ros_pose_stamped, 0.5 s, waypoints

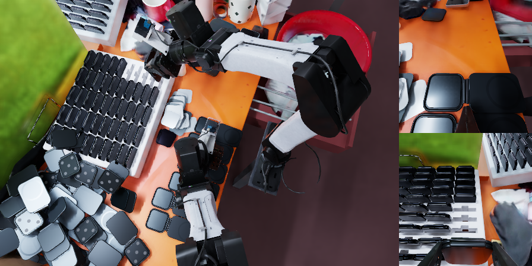R 409 -321 155, 79 7 -61, 7 -100 -2, 58. L 190 -204 27, -1 -80 -60, -100 0 1, 0. Camera 146 7 770, 11 -28 -96, -93 -36 0
right_pose: {position: {x: 0.4094, y: -0.3205, z: 0.1552}, orientation: {x: -0.898, y: -0.029, z: -0.438, w: 0.025}}
right_gripper: {position: 0.0584}
left_pose: {position: {x: 0.1897, y: -0.2039, z: 0.0267}, orientation: {x: 0.632, y: -0.631, z: 0.313, w: 0.323}}
left_gripper: {position: 0.0000}

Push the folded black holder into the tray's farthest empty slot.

right_pose: {position: {x: 0.4201, y: -0.3170, z: 0.1718}, orientation: {x: -0.881, y: -0.036, z: -0.471, w: 0.025}}
right_gripper: {position: 0.0473}
left_pose: {position: {x: 0.1896, y: -0.2037, z: 0.0266}, orientation: {x: 0.632, y: -0.631, z: 0.312, w: 0.323}}
